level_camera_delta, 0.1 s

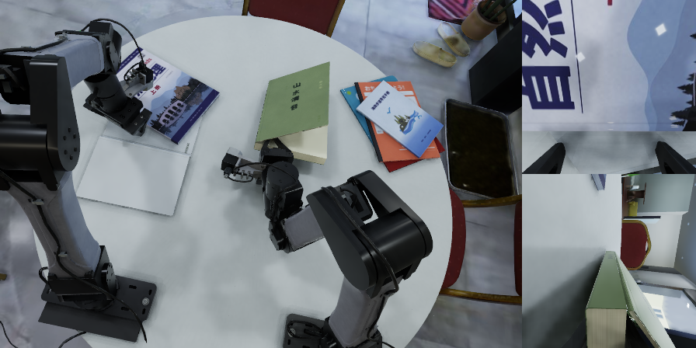R 120 653 377, -3 24 97, 3 -97 24, 22. L -222 698 426, 4 100 6, 87 -1 -49, 85. Camera 717, 13 90 41, 99 -15 0

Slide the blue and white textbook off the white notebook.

R497506499496499498512 L517496526505499498501
